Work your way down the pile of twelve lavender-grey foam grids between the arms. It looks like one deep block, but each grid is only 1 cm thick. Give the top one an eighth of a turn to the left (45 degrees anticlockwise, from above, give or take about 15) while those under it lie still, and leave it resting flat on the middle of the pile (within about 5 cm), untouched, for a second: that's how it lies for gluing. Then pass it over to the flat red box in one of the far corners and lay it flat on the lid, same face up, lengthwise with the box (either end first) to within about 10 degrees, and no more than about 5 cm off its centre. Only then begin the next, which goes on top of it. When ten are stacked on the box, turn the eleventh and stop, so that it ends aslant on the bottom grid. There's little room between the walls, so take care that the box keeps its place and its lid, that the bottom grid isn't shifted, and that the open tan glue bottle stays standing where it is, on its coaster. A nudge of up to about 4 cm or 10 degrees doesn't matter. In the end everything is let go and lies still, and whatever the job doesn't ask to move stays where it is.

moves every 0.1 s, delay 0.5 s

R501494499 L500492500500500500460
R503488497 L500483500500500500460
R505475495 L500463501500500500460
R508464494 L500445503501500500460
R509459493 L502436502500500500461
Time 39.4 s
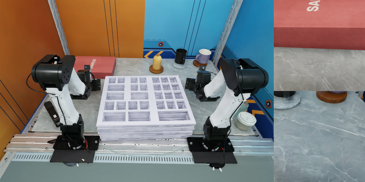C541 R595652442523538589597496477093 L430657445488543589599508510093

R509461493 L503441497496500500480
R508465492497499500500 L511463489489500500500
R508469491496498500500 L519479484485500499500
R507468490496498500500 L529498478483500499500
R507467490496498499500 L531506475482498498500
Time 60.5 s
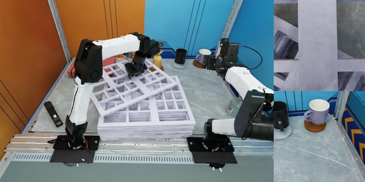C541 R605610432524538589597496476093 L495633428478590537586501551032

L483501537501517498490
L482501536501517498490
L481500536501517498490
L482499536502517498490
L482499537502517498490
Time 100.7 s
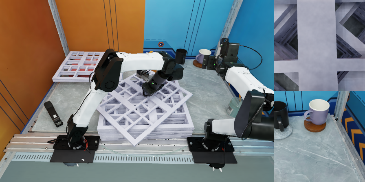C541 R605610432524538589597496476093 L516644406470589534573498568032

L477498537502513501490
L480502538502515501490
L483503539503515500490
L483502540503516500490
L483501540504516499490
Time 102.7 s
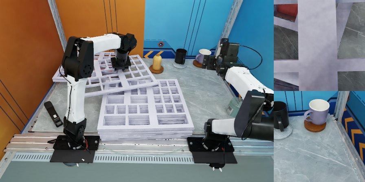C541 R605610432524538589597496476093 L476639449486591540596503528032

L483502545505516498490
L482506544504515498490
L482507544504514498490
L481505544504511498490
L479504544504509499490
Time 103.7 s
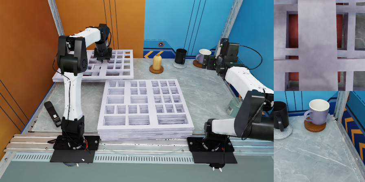C541 R605610432524538589597496476093 L452636472499590543600500502032

L488518522500504499490
L492523517500503498490
L496522519501503498490
L498524517502502498490
L500523516503502499490
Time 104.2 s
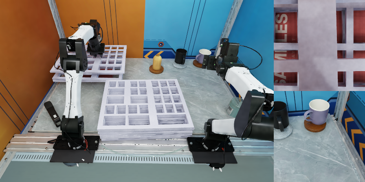C541 R605610432524538589597496476093 L439636485499589545600500500032

L502521516504502499490
L502522515504502499490
L502520516505502498490
L502518516505501498490
L502516516506501498490
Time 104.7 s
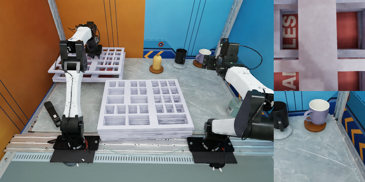C541 R605610432524538589597496476093 L435640487500591542600500499032

L502515516506501499490
L502514515506501499490
L502508515506501499529
L501507513505501499529
L501505512505501499526
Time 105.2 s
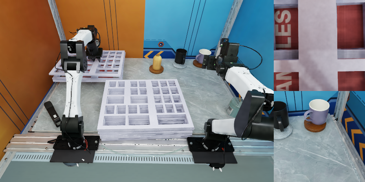C541 R605610432524538589597496476093 L436645487501591540600500498032

L501505512505501499500
L501505512505501499500
L501504511504501499500
L501503510504500499500
L501503507
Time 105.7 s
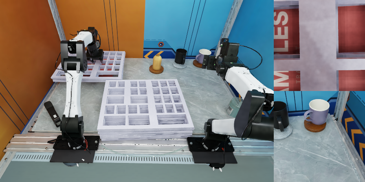C541 R605610432524538589597496476093 L436648488501591541600500498059

L500504504
L500504501
L500504500
L500504499
L500504499
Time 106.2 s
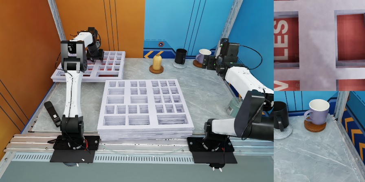C541 R605610432524538589597496476093 L436648490501589545600500497060

L500504499
L500504499
L500502499
hold
hold
hold
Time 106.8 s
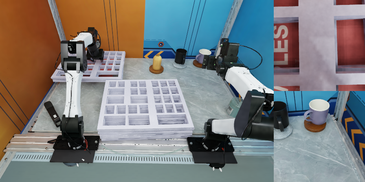C541 R605610432524538589597496476093 L436648492502588547600499497060

L500491499
L500483499
L503470497
L505460495
L513469484499500500511
L521481474498500500511
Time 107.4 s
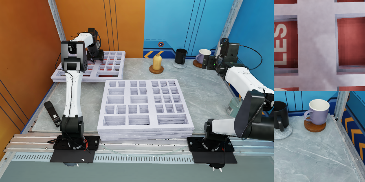C541 R605610432524538589597496476093 L436650491502589546600499497060

L527490464497499500506
L534482462
L535471469507499500500
L532468474510498500500
L529471476510497500500
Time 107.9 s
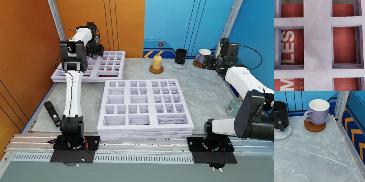C541 R605610432524538589597496476093 L436642491502589546600499498068

L528475476509497501500
L529479474507497501500
L529479473507497501500
L529479472507497500500
L527479472507497500500
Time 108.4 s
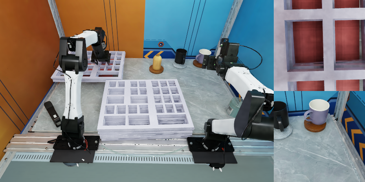C541 R605610432524538589597496476093 L449644474503592539600498497070

L527480472507496500500
L527481471507496500500
L527482470507496500500
L526483470506496500500
L526483470506496500500
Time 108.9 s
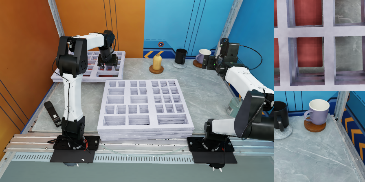C541 R605610432524538589597496476093 L461643462502592540600499497070

L525483470506496500500
L524485468505495500500
L523485467505495500500
L522486466504495500500
L521487465504495501500
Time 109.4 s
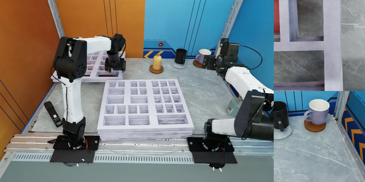C541 R605610432524538589597496476093 L473642449502591541600499498070

L520488465503495501500
L519489464503495501500
L518489464503495501500
L518488464503495501500
L518488464504495501500
